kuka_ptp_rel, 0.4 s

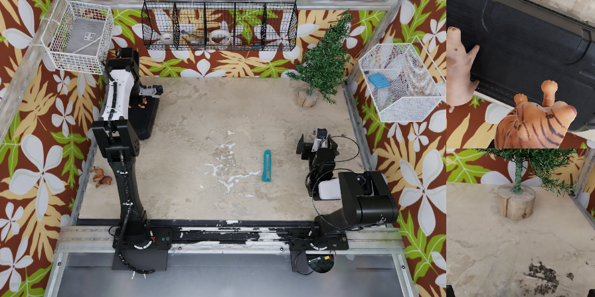R joints 2 85 11 62 12 -3, 355 -325 112, 96 -18 -22, -16 -98 10, 91. L joints 5 133 134 -77 -14 82, 500 384 153, 23 26 -94, -94 -19 -28, 25. Camera -170 25 980, 48 0 -88, 0 -100 0

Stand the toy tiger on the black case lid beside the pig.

L: PTP_REL {A1 1.82, A2 2.61, A3 0.32, A4 3.20, A5 2.06, A6 4.93}
L: GRIP(14.4)
